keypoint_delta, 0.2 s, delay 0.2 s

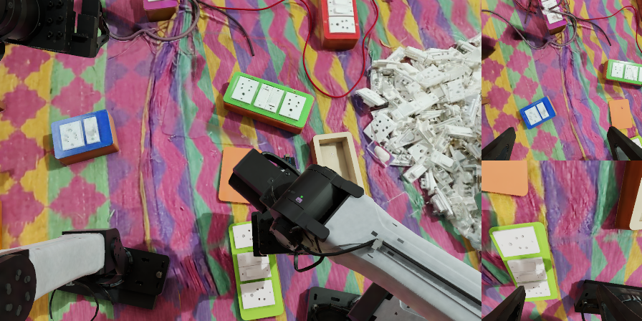R 79 610 73, 2 100 -3, 100 -2 4, 73. L -226 381 315, 9 87 49, 98 1 -19, 95. Camera 704, 0 94 33, 100 0 0

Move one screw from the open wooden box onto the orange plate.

R585502583493500498500502515
